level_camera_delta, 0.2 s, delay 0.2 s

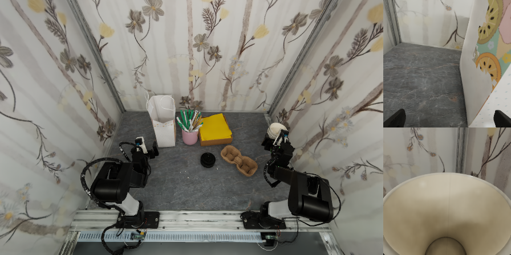R 476 711 515, 28 15 95, 96 0 -28, 82. L -253 774 500, -7 19 98, 99 -11 9, 93. Camera 883, 1 78 63, 100 -1 0

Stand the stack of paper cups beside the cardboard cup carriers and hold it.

R495499496500496500497
